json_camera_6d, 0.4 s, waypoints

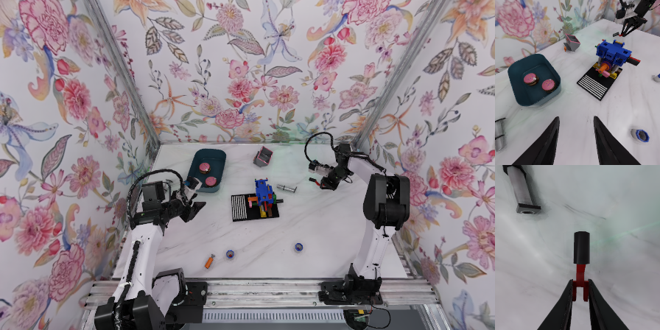R 355 96 993, -21 49 85, 57 -64 51, 21. L -183 131 788, 54 -12 83, 73 55 -40, 49. Camera 882, 1 -63 -77
{"right": {"position": [0.355, 0.096, 0.993], "rotation": [-0.791, -0.595, 0.144, 0.575, -0.639, 0.511], "gripper": 0.021}, "left": {"position": [-0.183, 0.131, 0.788], "rotation": [0.414, -0.825, -0.384, 0.731, 0.553, -0.400], "gripper": 0.049}}

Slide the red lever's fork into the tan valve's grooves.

{"right": {"position": [0.299, 0.075, 0.958], "rotation": [-0.841, -0.530, -0.113, 0.386, -0.732, 0.561], "gripper": 0.000}, "left": {"position": [-0.148, 0.098, 0.777], "rotation": [0.515, -0.630, -0.581, 0.540, 0.765, -0.351], "gripper": 0.050}}
